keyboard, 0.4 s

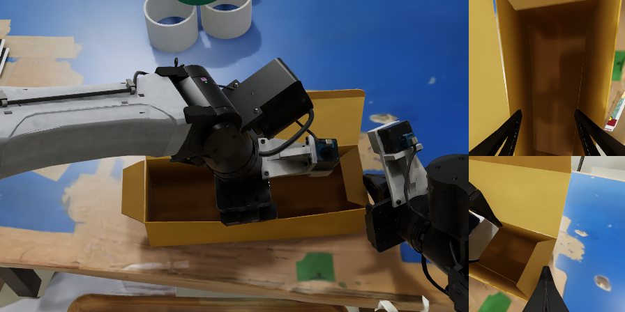R 167 662 368, -36 53 77, 91 0 42, 0. L 22 685 375, 24 95 20, 8 18 -98, 79. Camera 742, -1 85 53, 100 1 0

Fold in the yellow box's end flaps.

L> w4 i1 x15
